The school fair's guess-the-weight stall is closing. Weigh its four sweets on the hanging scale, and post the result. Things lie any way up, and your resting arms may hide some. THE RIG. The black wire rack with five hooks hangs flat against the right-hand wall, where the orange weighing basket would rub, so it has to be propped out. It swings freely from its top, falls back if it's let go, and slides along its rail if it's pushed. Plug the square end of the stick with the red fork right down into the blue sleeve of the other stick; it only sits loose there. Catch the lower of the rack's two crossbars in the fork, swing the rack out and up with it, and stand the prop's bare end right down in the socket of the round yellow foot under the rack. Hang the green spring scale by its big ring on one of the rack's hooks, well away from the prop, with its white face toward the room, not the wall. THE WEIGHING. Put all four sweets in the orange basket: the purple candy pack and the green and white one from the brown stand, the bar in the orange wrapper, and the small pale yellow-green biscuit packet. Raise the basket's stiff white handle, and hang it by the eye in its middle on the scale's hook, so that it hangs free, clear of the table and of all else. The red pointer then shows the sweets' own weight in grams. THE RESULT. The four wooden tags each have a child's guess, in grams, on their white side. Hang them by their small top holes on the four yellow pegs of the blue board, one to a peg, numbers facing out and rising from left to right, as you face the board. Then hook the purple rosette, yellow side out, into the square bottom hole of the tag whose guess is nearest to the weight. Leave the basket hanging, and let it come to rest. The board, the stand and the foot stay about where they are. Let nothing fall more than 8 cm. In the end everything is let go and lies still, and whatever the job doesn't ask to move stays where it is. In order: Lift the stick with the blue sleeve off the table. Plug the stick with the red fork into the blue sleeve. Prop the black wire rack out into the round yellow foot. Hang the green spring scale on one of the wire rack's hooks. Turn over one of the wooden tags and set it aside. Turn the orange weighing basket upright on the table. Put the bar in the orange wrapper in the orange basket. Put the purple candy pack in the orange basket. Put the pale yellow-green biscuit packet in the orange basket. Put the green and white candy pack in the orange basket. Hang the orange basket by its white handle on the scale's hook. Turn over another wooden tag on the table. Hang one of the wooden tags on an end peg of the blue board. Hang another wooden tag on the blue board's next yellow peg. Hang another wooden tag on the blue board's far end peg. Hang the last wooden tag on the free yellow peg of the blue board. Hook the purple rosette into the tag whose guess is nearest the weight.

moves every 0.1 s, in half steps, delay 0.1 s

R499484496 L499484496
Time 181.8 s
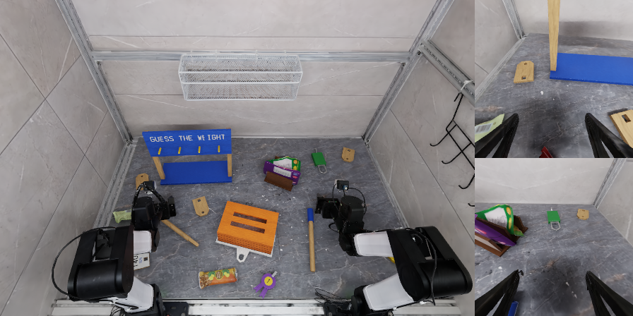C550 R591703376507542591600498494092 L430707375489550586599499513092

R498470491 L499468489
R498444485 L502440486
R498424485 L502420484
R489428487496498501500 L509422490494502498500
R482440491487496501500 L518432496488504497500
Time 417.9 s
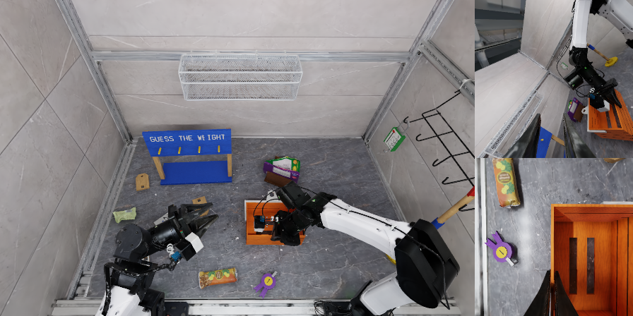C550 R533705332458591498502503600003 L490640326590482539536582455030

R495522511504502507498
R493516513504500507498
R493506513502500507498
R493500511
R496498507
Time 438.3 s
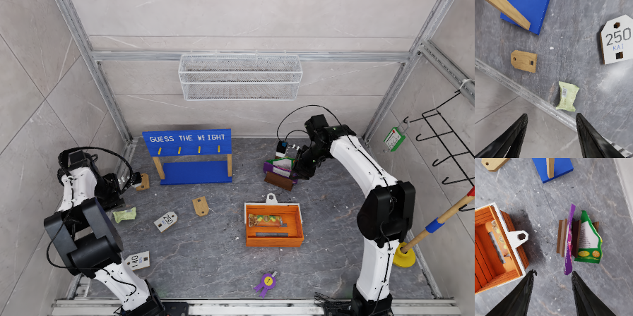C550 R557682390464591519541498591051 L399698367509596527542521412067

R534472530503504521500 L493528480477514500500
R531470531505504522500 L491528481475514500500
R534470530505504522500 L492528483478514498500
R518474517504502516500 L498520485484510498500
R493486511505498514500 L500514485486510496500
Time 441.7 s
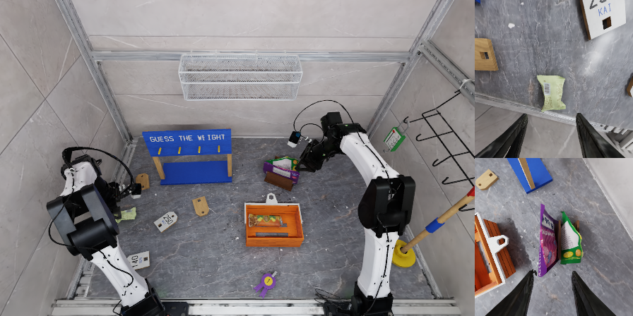C550 R561685399453585522545502589051 L396707361510599503531499405067

R464546497 L514544504502490501500
R465552501 L514548502500490500500
R479536509 L509534506502494501500
R490532516 L505530505
R493536517 L503532503
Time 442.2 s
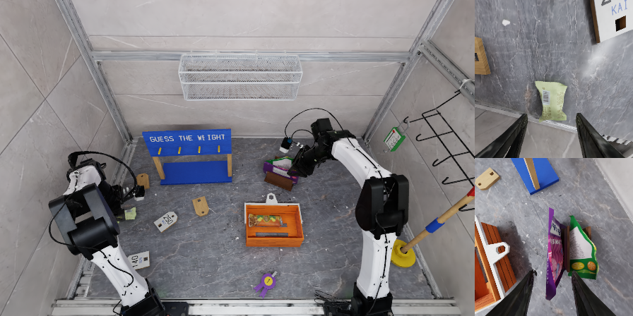C550 R554691398451584522544502590051 L397712362509599505534501406067

R493544513 L506534500
R494542509 L507530498
R496546507 L507528498
R500550508495504497500 L507528496
R500556506493504496500 L509528496
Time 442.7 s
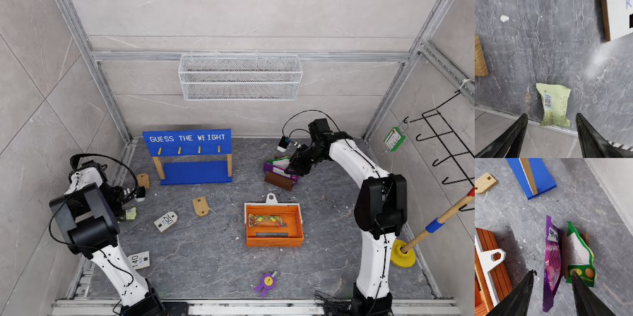C550 R552691400450583525544500590051 L397714362509599505534502406067

R498560506493502494500 L509530496
R497564505491502494500 L509530496
R497566505491502494500 L509528496
R501562502491502494500 L507524496
R504556501491502494500 L507520496
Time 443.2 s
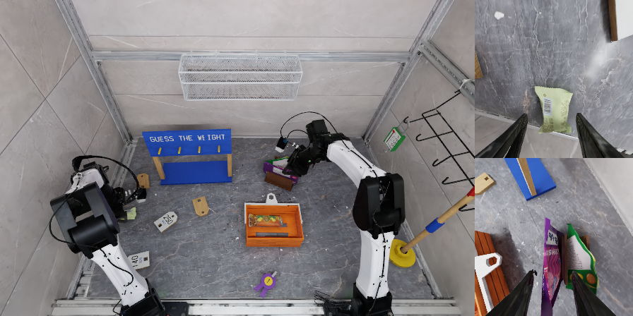C550 R550694401450583525544500590051 L397717362509599505534502406067

R506552500491504494500 L508518494
R506550502491504494500 L508516494
R506550500491504494500 L508516494
R506550500491502494500 L508514494
R507544498491502494500 L505510497
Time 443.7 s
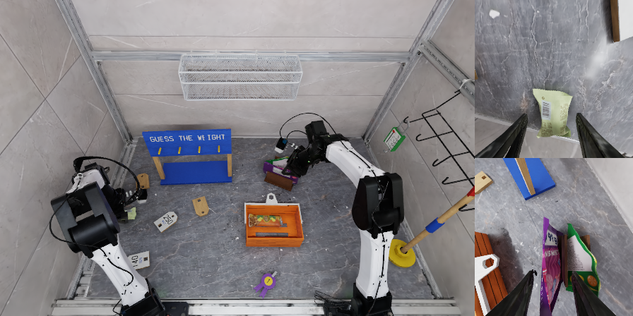C550 R550696401451584524545500589051 L398718362510599504535501406067

R504530499495502497500 L502504499
R502510499
hold
R499492502
R499492502
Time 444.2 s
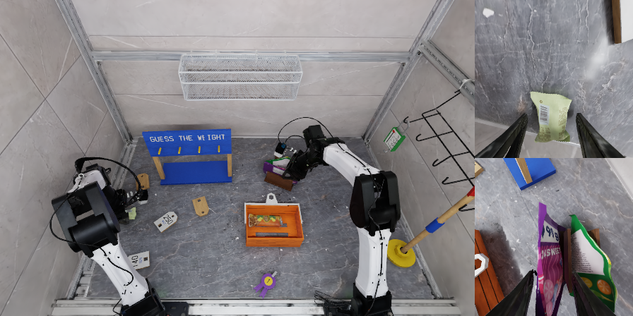C550 R551701400453585522546502589051 L398719362510599504535500406067

R500492500
R500492500
R500492500
R500492500
R500492500
R500494500
R500494500
R505494505502500501460
R508494508502500501460
R509492513502500501466
R511496511500500500485
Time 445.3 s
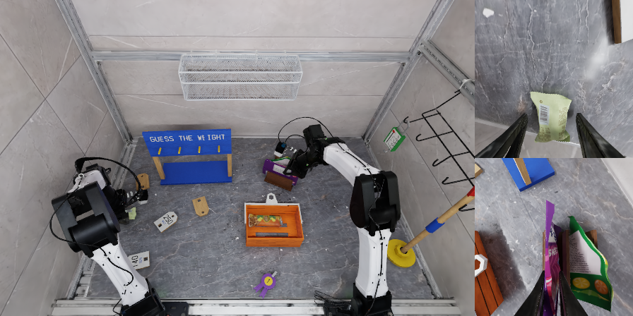C550 R551701401453585523546501589009 L398719362510599504535500406067

R511496513500500500491
R510500515500498500491
R509506513498498499491
R510510511
R509512506 L500500500498500499460
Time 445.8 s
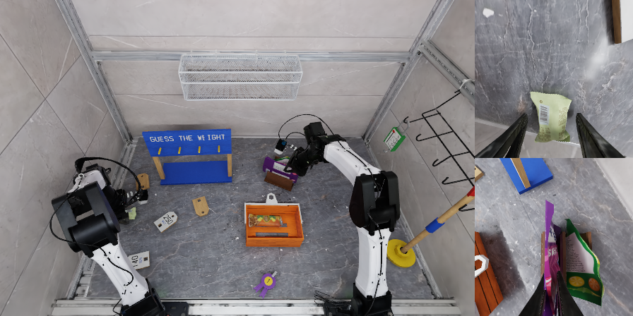C550 R551699402453585524546500589009 L398719362510599504535500406067

R509512504 L500500500500498500460
R509510506 L500500500500500500460
R508510508 L500500500500500500463
R507508506 L500500500500500500463
R503506503 L500500500500500500463
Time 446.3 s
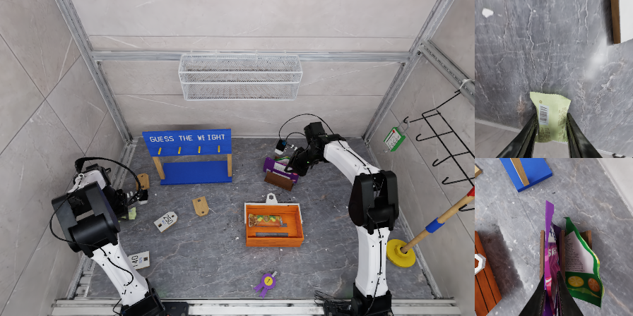C550 R552700403453585523545501589009 L398719361510599504535500406038

R499488502
R498472501
R496452501
R496436499
R496422499 L500478500
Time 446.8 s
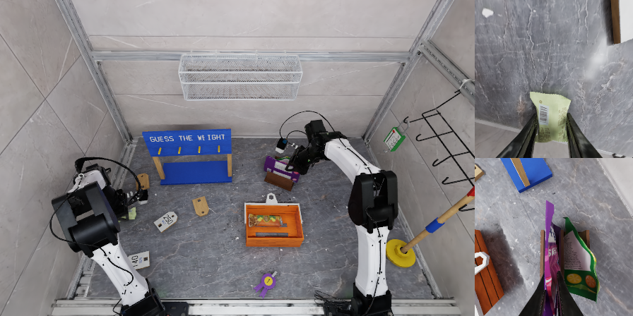C550 R553695403453585522545502589009 L398719361510599504535500406038

R495416497 L500458500
R495424495 L500430500
R495438495 L497404505
R497474487494500498491 L497418503
R500500484490500499491 L500436500
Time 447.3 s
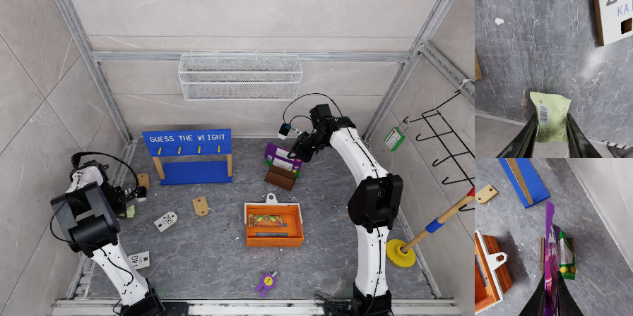C550 R552679405452583526545498589009 L398711362511599502535498406038

R500516484490500499491 L503460497
R499514489492500498491 L501472498
R496508493 L499474504
R495508495 L497474505505500503490
R497504497 L496474507505500503490
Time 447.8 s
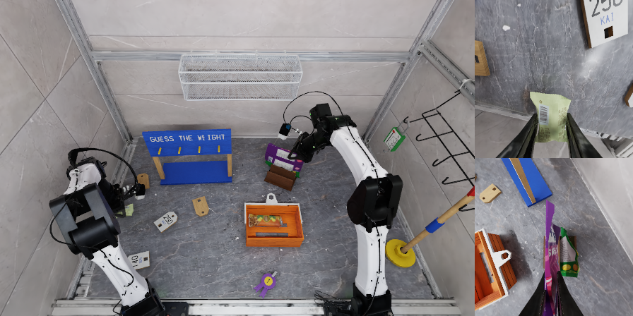C550 R552680403452585523545501589009 L399709360512599501535497406038

L496478507505500503490
L497488505
hold
hold
L500504500
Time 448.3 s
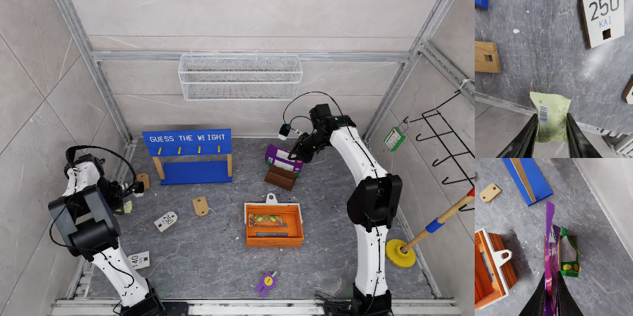C550 R553681403453585523545501589009 L398706361510599504535500406038

hold
hold
L500504500
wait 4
L522492512501504498490
L544480522503508497490
L565468529505512495490
L575458530506514493490
L577450529506512493490
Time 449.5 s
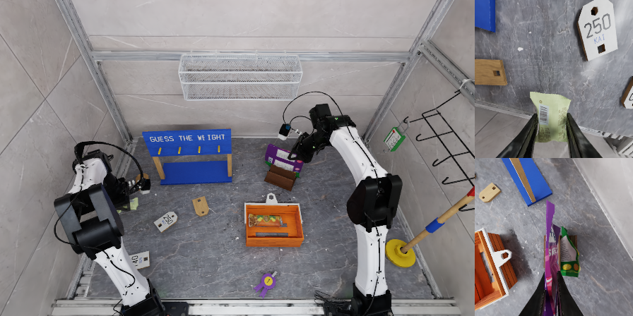C550 R552680403453585523545501589009 L407704366512599503529500404038

L551456518505508495490
L555456512505508495490
L560456508504508493490
L574450511506510493490
L559456511506508493490
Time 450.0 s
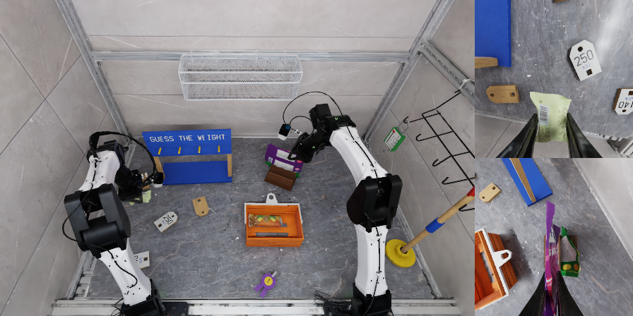C550 R552680403453585523545501589009 L419698370514599505521502402038

L562454506506508493490
L564454502504510493490
L574450501504512491490
L562456502504510493490
L563456498504508491490
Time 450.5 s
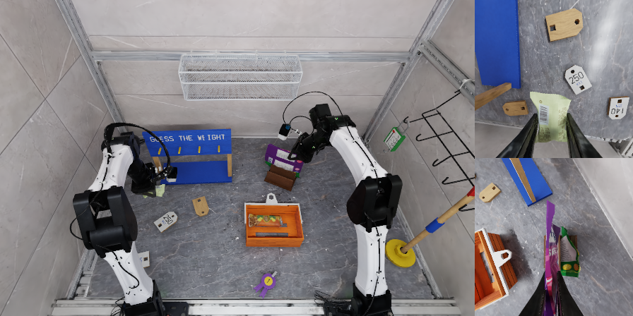C550 R552680403453585523545501589009 L433691372518598505512503401038

L564456494504508493490
L574450493504510491490
L562456494504510493490
L565462497504508493490
L569468498502506494490
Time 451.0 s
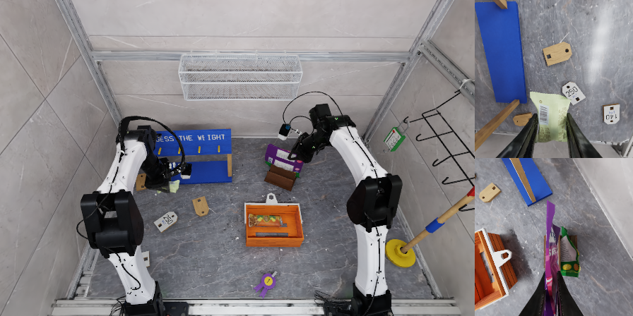C550 R552680403453585523545501589009 L445685372521598505504504400038

L581468501501506496490
L564474500503504497490
L562486506501502498490
L563500511498498501490
L576502518499498504490
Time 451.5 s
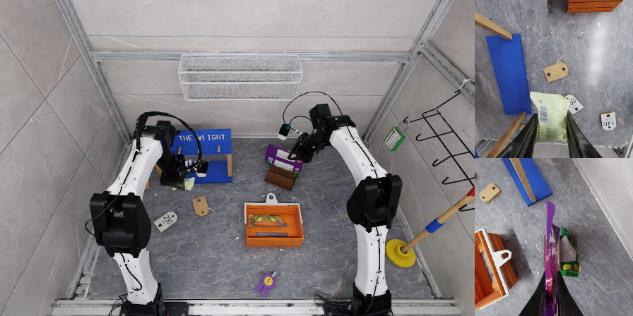C550 R552680403453585523545501589009 L459680372523597505499506400038

L559510518
L556522515496496507490
L553526518497494510490
L566524524501494513490
L553520518501496511490
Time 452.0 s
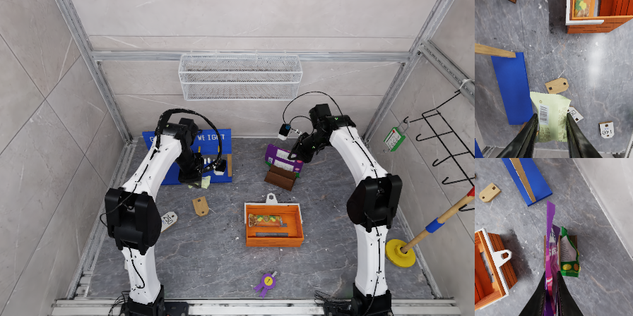C550 R552681403453585523545501589009 L474681373520598504497505400038

L556520517504494509490
L556522517504494509490
L569522520506494510490
L555522521506496508490
L559524513506494508490
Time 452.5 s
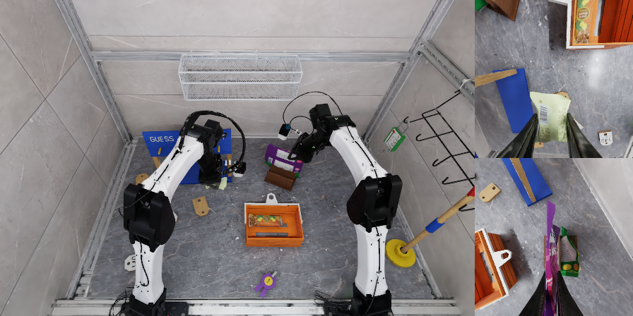C550 R552681403453585523545501589009 L489683373517598505495505400038

L559522511506492508490
L571522513508492508490
L556520515509494506490
L558524507509494506490
L559522505509494506490
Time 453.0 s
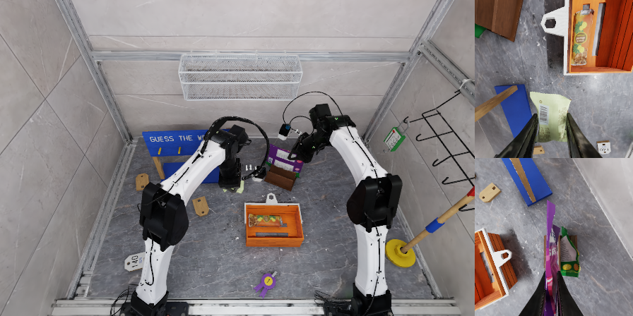C550 R552681403453585523545501589009 L502685371514599506495507400038

L571524506511494507490
L560522510509496504490
L559524503509494504490
L560522499509492504490
L571522498511492505490
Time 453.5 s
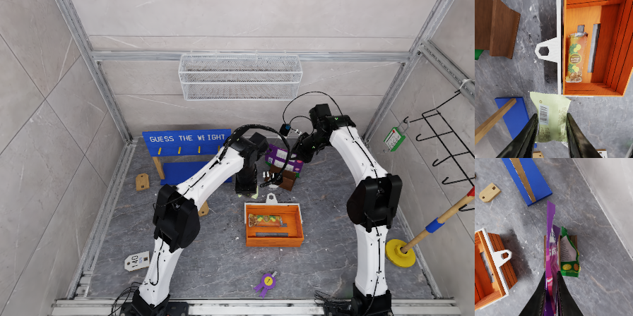C550 R552681403453585523545501589009 L514688368512599509496510401038

L557522503510494503490
L560524493510496503490
L558524491510494503490
L569524489512494503490
L557522496512494503490
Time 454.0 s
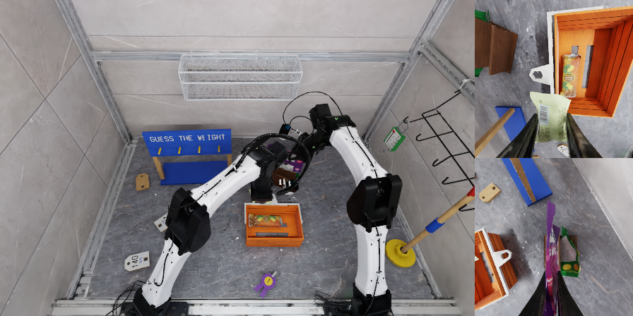C550 R552681403453585523545501589009 L527690362511599512495513401038

L558524491510494501490
L551524489510492501490
L553522493513492499490
L550520497513494499490
L538518504510494501490
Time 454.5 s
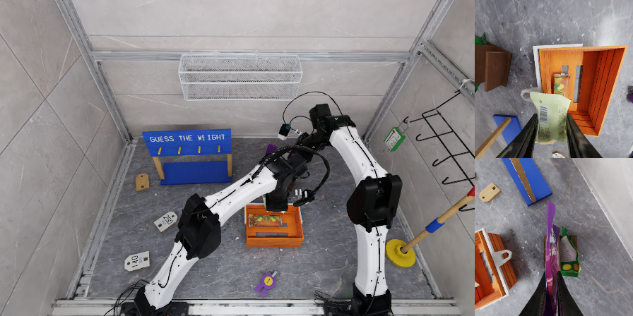C550 R552681403453585523545501589009 L538692355511598514495515401038

L529516508510494501490
L523516508510494501490
L521516508508496500490
L520518509508496500490
L523518506508496500490
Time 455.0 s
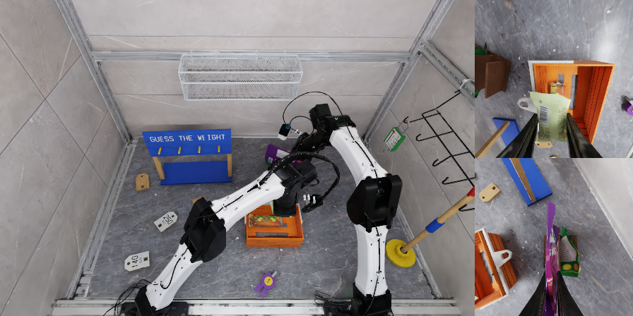C550 R552681403453585523545501589009 L543693353512598516496516401038

L523518508508496500490
L522516510508496500490
L522516512508498500490
L517514515508498500490
L512514516508498502490
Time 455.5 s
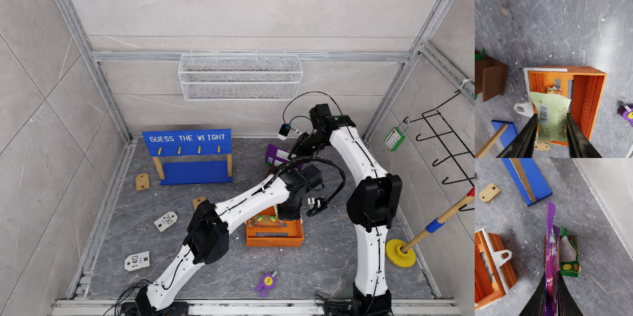C550 R552681403453585523545501589009 L546694350512598516496517401038

L508514519508496502490
L506512518508496502490
L502514517508498502490
L504514516508498502490
L505514514506498502490
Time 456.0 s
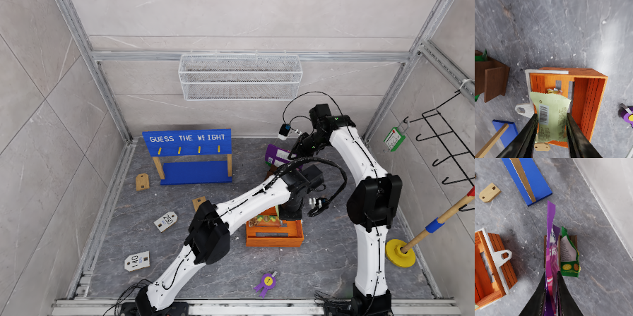C550 R552681403453585523545501589009 L547694352513597519497519402038

L502516509
L500512506
L499506502
hold
hold
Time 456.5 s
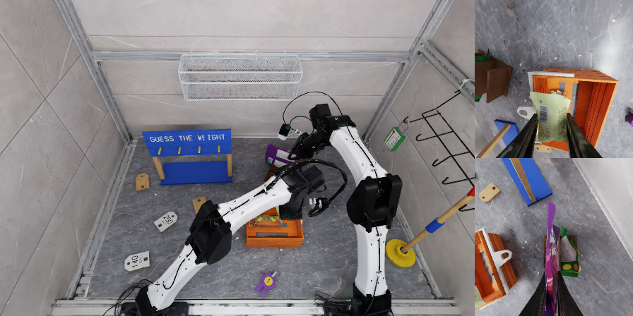C550 R552681403453585523545501589009 L547696353512597520498521402038

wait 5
L500496500
L500496500
hold
L499516504
L496536507
L498558508
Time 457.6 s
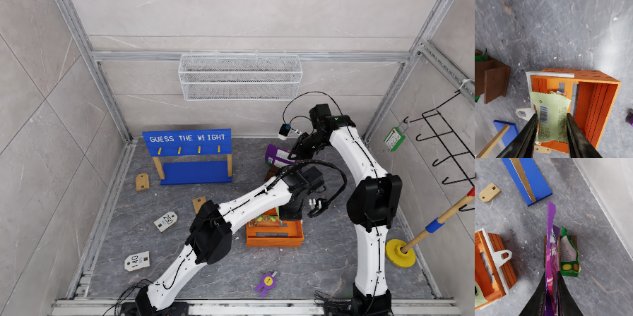C550 R552681403453585523545501589009 L546700352510598519497519402038

L504560509
L513544514506500491490
L517534515507500489490
L519518515507502489490
L517514515507502489490
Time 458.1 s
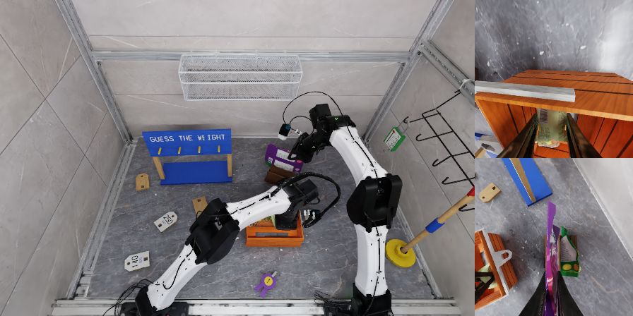C550 R552681403453585523545501589009 L545713352508598518497518402038

L513512514506500491514
L508512508503500495509
L506512508501500496508
L505506505
L503506505
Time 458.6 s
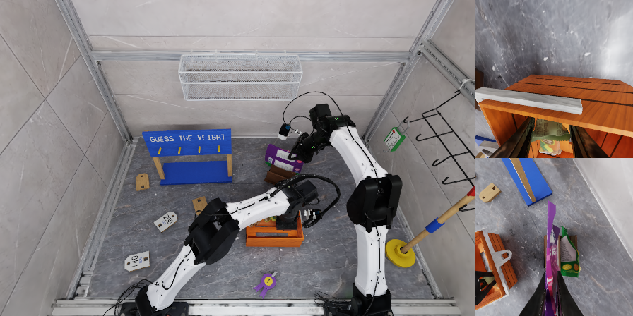C550 R552681403453585523545501589009 L547714353511597520498520402047

L501506504
L499506502
L499506502
L498506501
L498506501
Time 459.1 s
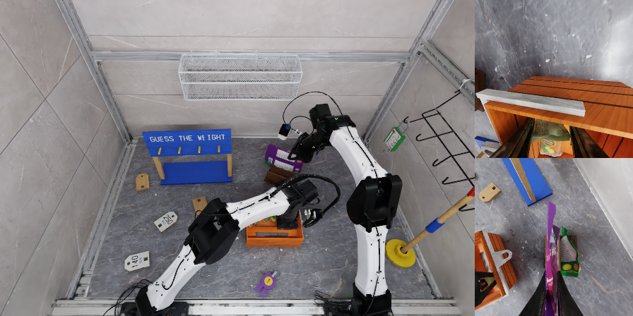C550 R552681403453585523545501589009 L547714353512597521498521402047

L497486497
L498466491
L498434491
L500406494
L502410494
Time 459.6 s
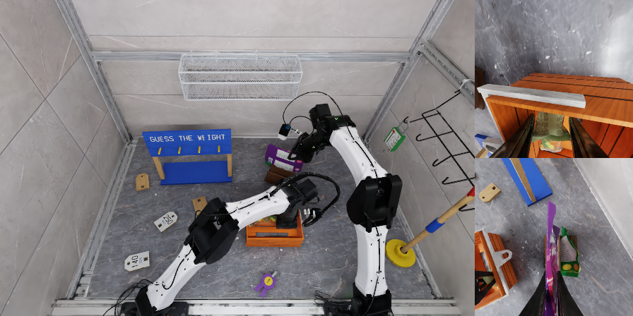C550 R552681403453585523545501589009 L547709354511597520498521402047

L494410490
L487412486
L489418489
L477422500498496499500
L459436508496490501500
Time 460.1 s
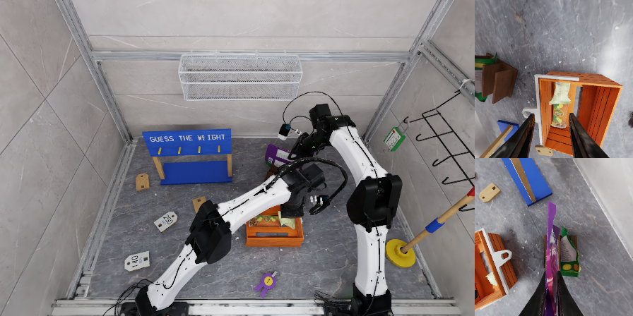C550 R552681403453585523545501589009 L548692355515596523499523403046

L453446514496488501500
L447436527500482492500
L444436533501480488500
L439424534503478482500
L460414527508482479500
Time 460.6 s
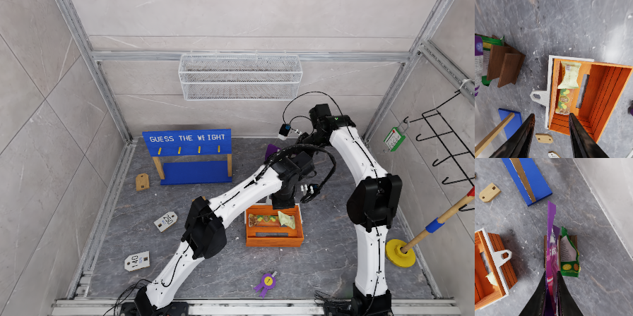C550 R552681403453585523545501589009 L538689361511597521509520402046

L460402525512482476500
L459402522513480474500
L448406525511478474500
L461418523511482476500
R491494485502496501491 L454416525513480474500
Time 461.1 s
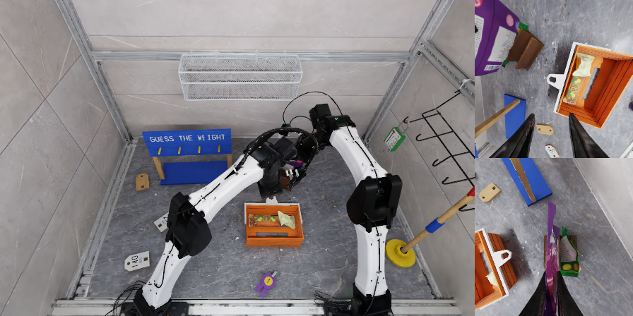C550 R552681403453585523545501589009 L528678368517595526524522406046

R483488471504494499491 L451418522515480475500
R474480458504490499491 L442414522515478473500
R477464463508492500491 L459416520515482475500
R474438456516490500491 L456412519517480474500
R476432442521488499491 L450416516517480475500
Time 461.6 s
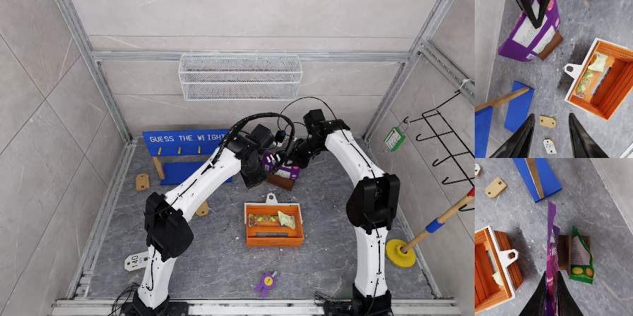C550 R548683397452586518541504591009 L517670373521592533539523411046

R472436426519484499491 L439418513515478473500
R477446444519486499491 L453422512516482477500
R479454445519486499491 L449420511519480476500
R483464438518488496491 L448422507519480474500
R481468423518486496491 L434422505519478474500
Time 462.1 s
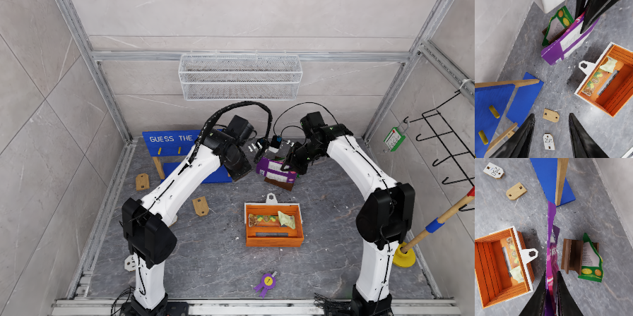C550 R543678384451585518533499594009 L505664375524589540552523418046

R484464444518488496491 L451426506519482476500
R488462445521488499491 L461426506520484478500
R493470440521488499491 L468434502520488478500
R494482420518486496491 L461440498518486480500
R493478440517488498491 L469444500517488482500
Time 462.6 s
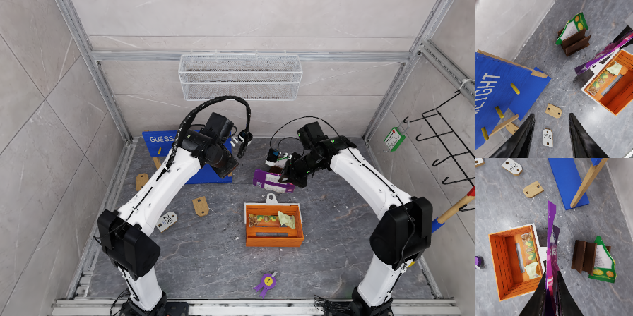C550 R539676369451585517524495597009 L494658376525585547563522426046

R494478445519488499491 L485444500516492486500
R499488442519488499491 L504450499514498487500
R500498421519486499491 L507460498511500489500
R499492442516488500491 L507460498511502490500
R502492447518488501491 L509460498513502491500
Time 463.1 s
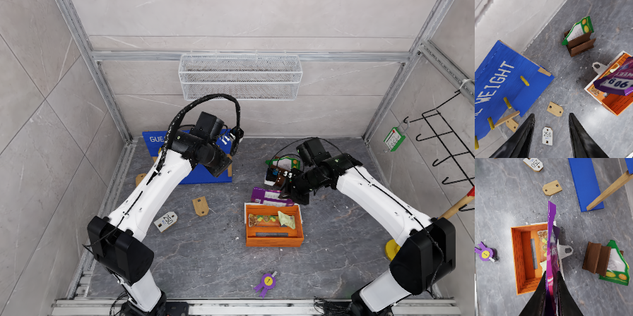C550 R537676354450585516514490598009 L492656377526583550567522429046

R504496453518490501491 L507464498510502492500
R507508444517488498491 L504468499510500494500
R506504448516490500491 L502482501505500495500
R503496474516494502491 L501492502
R505498483514496502491
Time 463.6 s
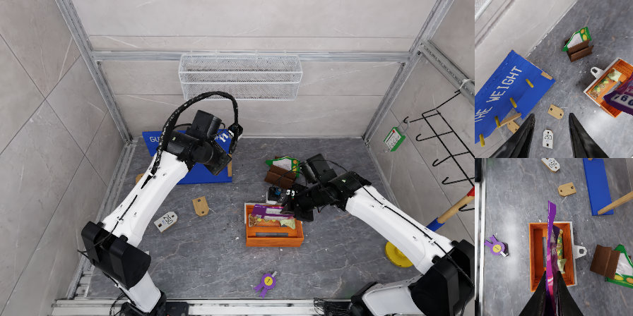C550 R538677343448584517507485599009 L492651377529579554567523430046

R504500485513496499491
R505504481513496499491
R505500481512496501491
R506498485512496501491
R505498489512496501491
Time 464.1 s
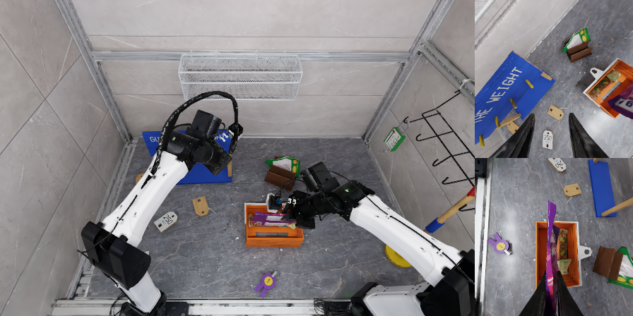C550 R538679340448584517504483598009 L492651377529579554567523430046

R505500489510496501491
R506502487510498501491
R504500491510498501491
R503498497510500501491
R503494503510500501491
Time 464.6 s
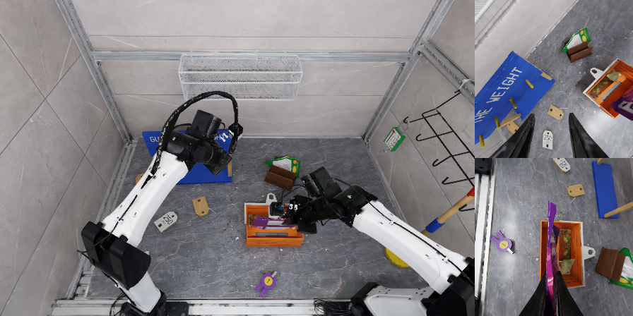C550 R538680337448584517502482598009 L492651377529579554567523430046

R505496505508500500491
R505496503508500500491
R505496503508500500491
R503496503508502502491
R501496502
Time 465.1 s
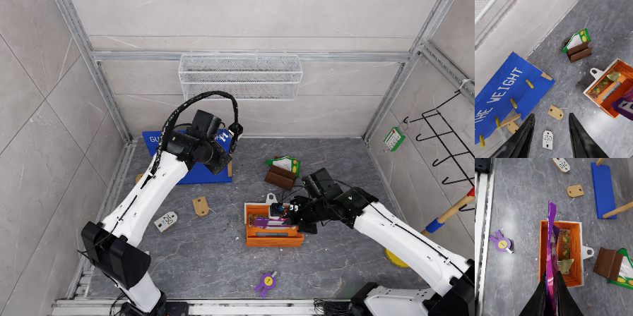C550 R539679337448583519502479598009 L492651377529579554567523430046

hold
hold
hold
hold
hold
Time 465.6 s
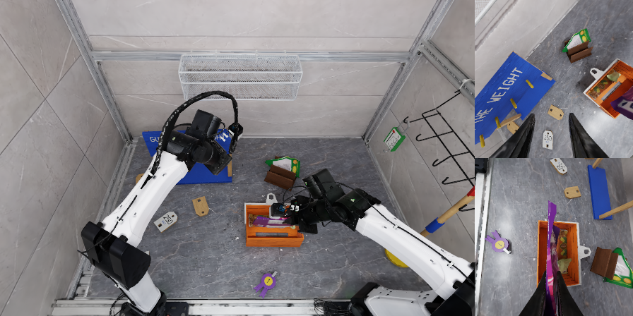C550 R539679338447582521502477597009 L492651377529579554567523430046

hold
R502520501
R502540501
R504556501
R501558504
R497556510
R494558513505500503491
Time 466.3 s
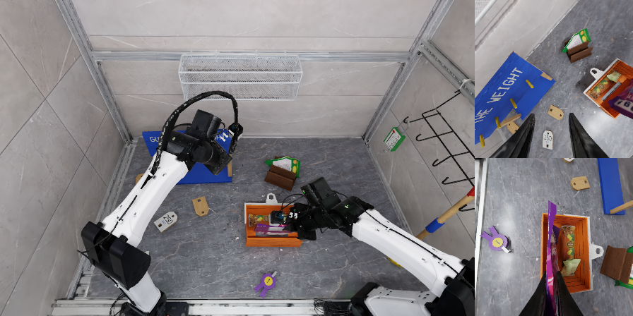C550 R540690336449584519502479598009 L492651377529579554567523430046

R494552515
R494546515
R493534517
R494528515
R494518513501500502516
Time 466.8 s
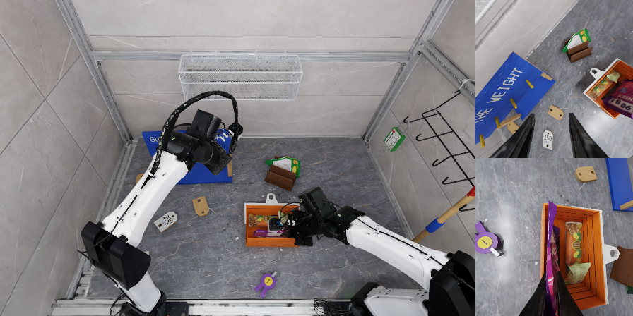C550 R539699336448583520502477597009 L492651377529579554567523430046

R497512510500500500516
R498506506500500500513
R501508502
R502510501
R504510499
